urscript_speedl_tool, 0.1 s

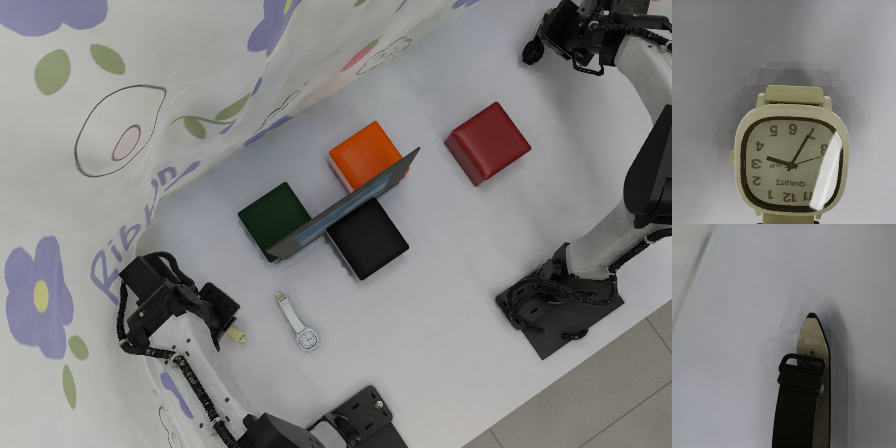R 370 924 445, -22 87 45, 83 41 -38, 13. L -201 925 -64, 7 99 -11, 60 5 80, 15. Camera 977, 0 99 11, 100 0 0

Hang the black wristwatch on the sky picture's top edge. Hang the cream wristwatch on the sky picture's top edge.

speedl(in_tool([0.001, -0.004, -0.005, 0.00, 0.00, 0.00]), a=5) # right
rq_move(231) # right
speedl(in_tool([-0.002, 0.000, -0.003, 0.00, 0.00, 0.00]), a=5) # left
rq_move(227) # left
